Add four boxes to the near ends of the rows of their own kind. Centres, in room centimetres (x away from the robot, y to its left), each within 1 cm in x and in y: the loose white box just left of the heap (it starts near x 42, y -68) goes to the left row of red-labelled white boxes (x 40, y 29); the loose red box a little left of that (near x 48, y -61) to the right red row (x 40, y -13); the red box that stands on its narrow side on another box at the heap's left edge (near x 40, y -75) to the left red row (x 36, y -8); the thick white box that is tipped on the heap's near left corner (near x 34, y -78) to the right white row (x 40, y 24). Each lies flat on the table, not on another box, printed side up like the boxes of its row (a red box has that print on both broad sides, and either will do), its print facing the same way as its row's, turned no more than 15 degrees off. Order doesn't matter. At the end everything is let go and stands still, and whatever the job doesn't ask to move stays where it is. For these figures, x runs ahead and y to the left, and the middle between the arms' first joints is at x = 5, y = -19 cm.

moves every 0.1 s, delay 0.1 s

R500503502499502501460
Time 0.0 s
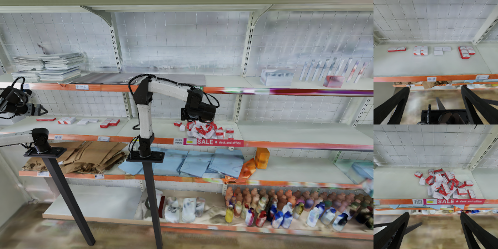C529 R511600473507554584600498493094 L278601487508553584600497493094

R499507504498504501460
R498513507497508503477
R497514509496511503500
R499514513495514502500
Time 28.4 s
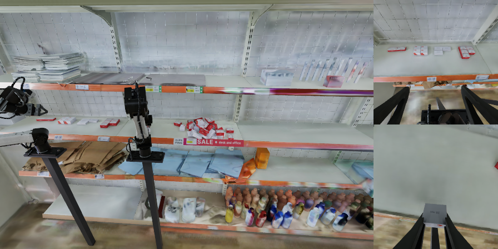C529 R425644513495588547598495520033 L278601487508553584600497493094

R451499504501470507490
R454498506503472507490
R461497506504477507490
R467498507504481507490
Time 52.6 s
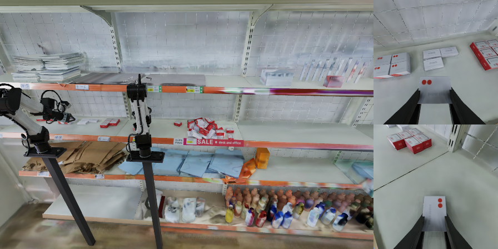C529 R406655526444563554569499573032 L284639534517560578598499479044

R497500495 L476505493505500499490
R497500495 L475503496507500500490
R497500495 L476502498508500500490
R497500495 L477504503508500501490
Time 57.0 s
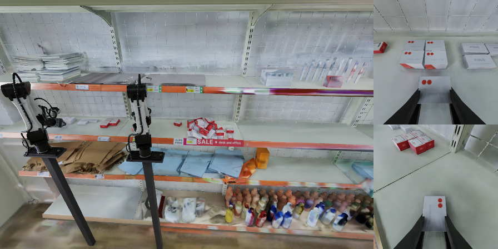C529 R405655525442561554568500574034 L261652540505558582600498496045

R501500501500500500523 L504505519
R500499502 L500506515
R504492499 L496504509
R508485496 L496502507
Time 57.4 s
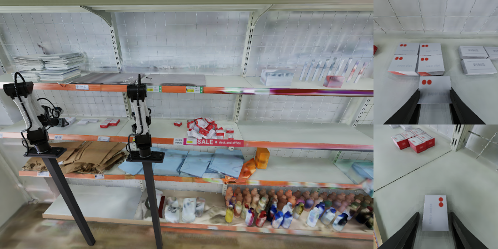C529 R405655524442562553568501574057 L263654545507557582600496494045

R512473493 L497500505
R514468488 L497500503
R519468484 L497500502
R521470482498498500500 L498501501
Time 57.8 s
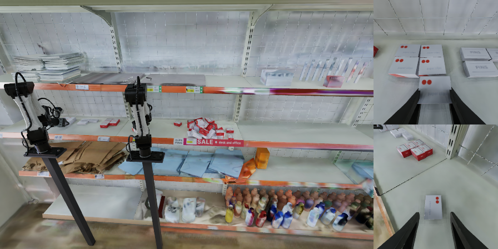C529 R409644522443559557569498572057 L263654546506556582600497495045

R518477485498498500500 L498502501
R521478489499498501518 L498502501
R526478492500499502518 L498502500
R528478495501499502509 L498502500
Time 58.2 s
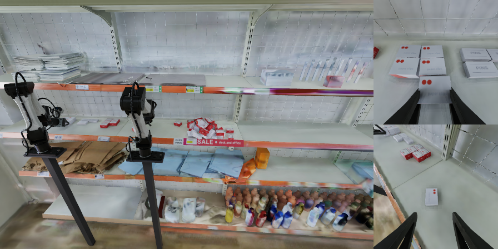C529 R418638518445560558572500569074 L262654546506556583600497495045

R530478497504499502500 L498502500
R532480497505498503500 L498502500
R530483498505498503500 L498502500
R531483500506498503500 L498502500
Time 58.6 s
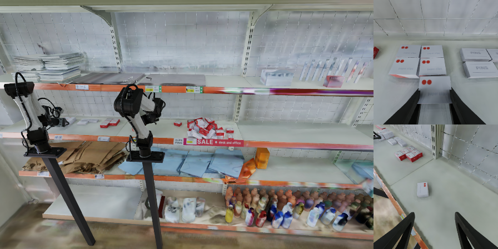C529 R431633518448559562577500564074 L262654546506556583600497495045

R532485500507498503500 L498502500
R532489501506499504500
R533490500507499504500
R533489501508499504500
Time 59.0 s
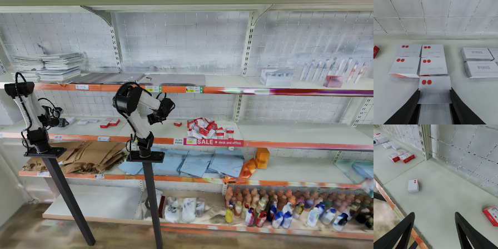C529 R443631518450555567580500560074 L262654546505556582600497496045

R532489501508499504500
R533489501509500504500
R535489500510500505500
R533490499509500505500
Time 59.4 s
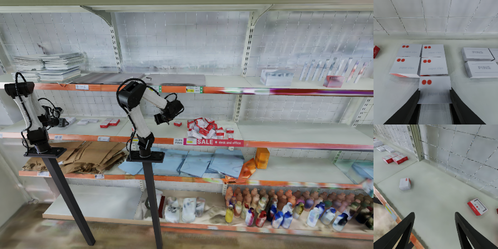C529 R456629518453550573583498555074 L262654546505556582600497496045

R534490500510501505500
R534489499511501505500
R533489499510501505500
R535489499510501505500
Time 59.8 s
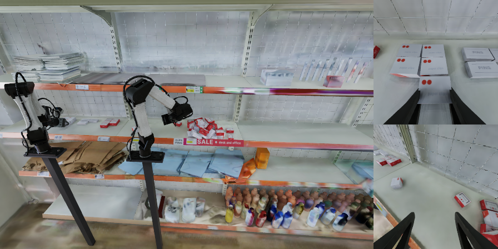C529 R469628518456544578586496551074 L262654546505556582600497496045

R536488499511501505500
R533489498510502505500
R534489498510502505500
R536489498510502506500
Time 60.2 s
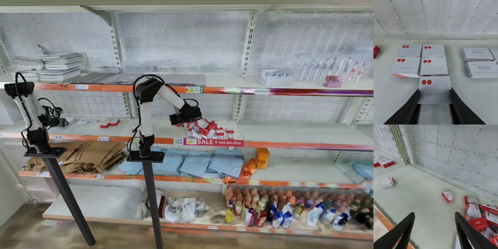C529 R481626517459539583588493547074 L262654546505556582600497496045

R535489499509502506500
R536490497509503507500
R535489497510503507500
R533490497509503507500
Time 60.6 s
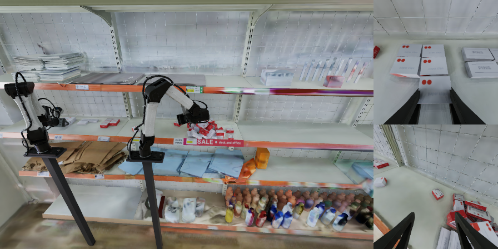C529 R494624517461533586589490544074 L262654546505556582600497496045

R535490497509503508500
R536489497509503508500
R535490498509503508500
R535491498508504509500
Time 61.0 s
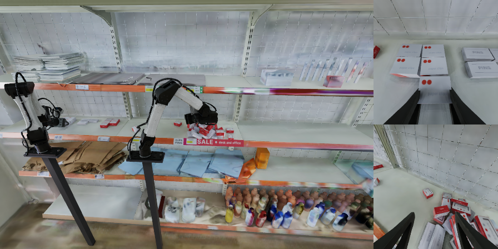C529 R508622517464527589591487541074 L262654546505556582600497496045

R536492499508504510500
R534493499507504510500
R536495501506504511500
R537496503505503512500
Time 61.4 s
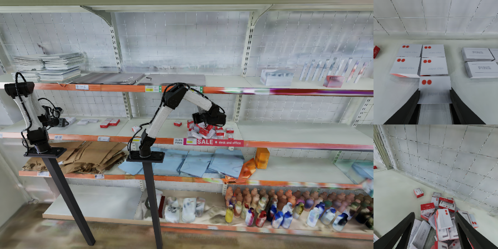C529 R520620518466523591592487538074 L262654546505556582600497496045

R529497503504503511500
R527499506503502513500
R526500508502502514500
R529500518501501514500
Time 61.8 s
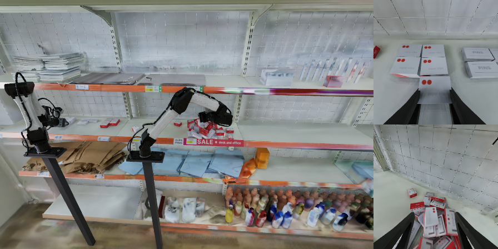C529 R531618521466520592592487537074 L262654546505556582600497496045

R522503524500500516500
R508503532498498519500
R495504541497496521500
R488505537497496522500
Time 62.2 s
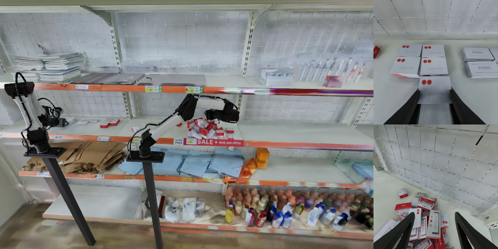C529 R538617530463520591591488540074 L262654546505556582600497496045

R482507535497495520500
R479509532498495518500
R479510527498495517500
R474512528499494514500
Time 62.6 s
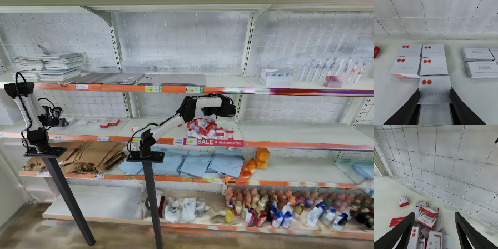C529 R532617541455520587588495547074 L262654546505556582600497496045

R471513529500492511500
R473514526500493509500
R471518525498492506500
R468521523496491504500
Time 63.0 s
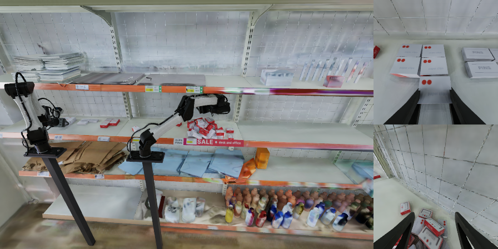C529 R523617551446519582583496555074 L262654546505556582600497496045

R471523520494492503500
R469531516489491500500
R468537512484490497500
R477533506485493497500
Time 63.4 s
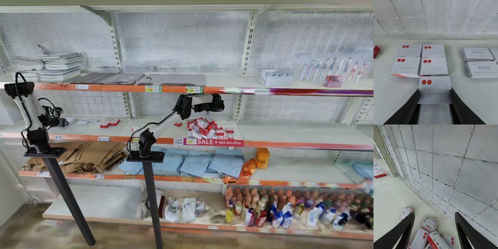C529 R512621557439526575577498564074 L262654546505556582600497496045

R477534500483492496500
R477537495481491495500
R472539492481488493500
R465542491480485493500
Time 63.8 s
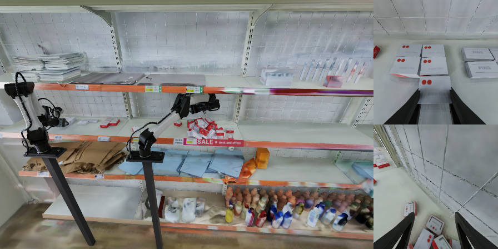C529 R506629559436542564571500571074 L262654546505556582600497496045

R471534491484488497500
R467534490486487498500
R465533489488486498500
R469529489490488500500
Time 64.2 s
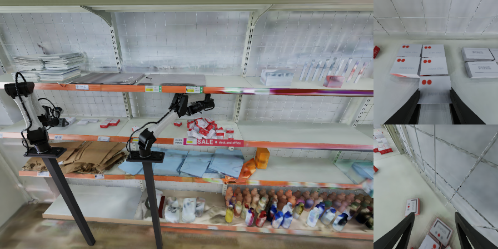C529 R497638559432554551561503579074 L262654546505556582600497496045

R468524493494487498500
R470516496498487497500
R473514497500488496500
R483505499503492496500
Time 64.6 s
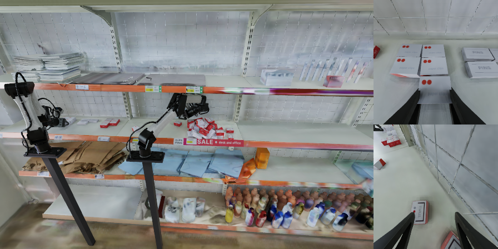C529 R486647558427557537551509586074 L262654546505556582600497496045

R488500499505493495500
R491498499506495496500
R490500499505495496500
R489501500505495497500
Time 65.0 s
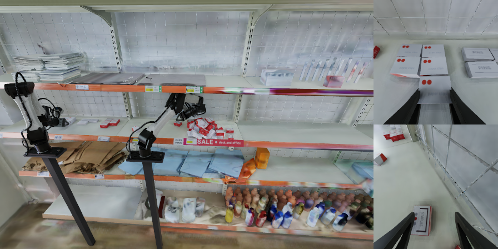C529 R483648557427558535547506588074 L262654546505556582600497496045

R490501501504495497500
R491500499504496498500
R492499498504496498500
R492498497504496498500
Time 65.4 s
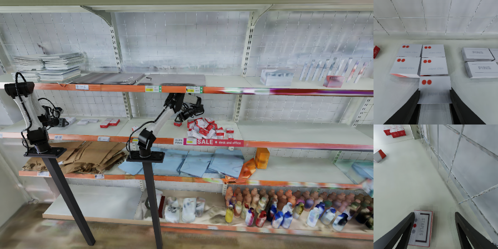C529 R479651557427559534544504590074 L262654546505556582600497496045

R493497499504496498500
R494497499503497498500
R496496499503498499500
R497495498
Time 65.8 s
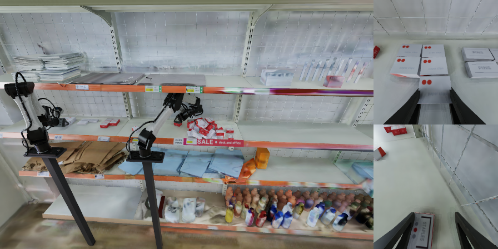C529 R478651557427559534543501590074 L262654546505556582600497496045

R498494499
R498494499
R498494498
R498494498
